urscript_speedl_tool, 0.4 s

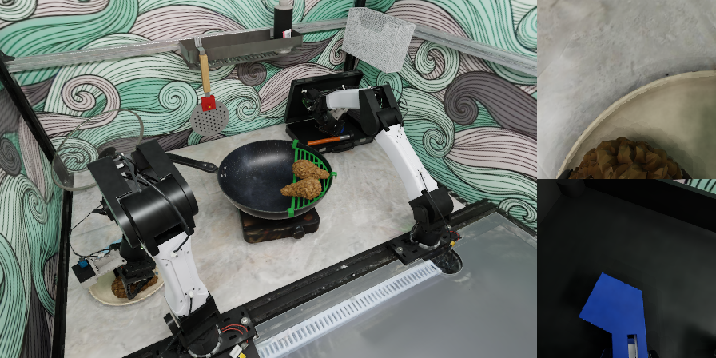R 273 644 1066, 49 72 48, 71 -1 -71, 18. L -336 636 378, -33 88 -33, -70 1 71, 57. Camera 665, 0 64 77, 100 1 0

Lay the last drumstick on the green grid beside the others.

speedl(in_tool([0.000, 0.000, 0.000, 0.00, 0.00, 0.00]), a=5) # right
rq_move(255) # right
speedl(in_tool([0.000, 0.000, 0.000, 0.00, 0.00, 0.00]), a=5) # left
rq_move(114) # left
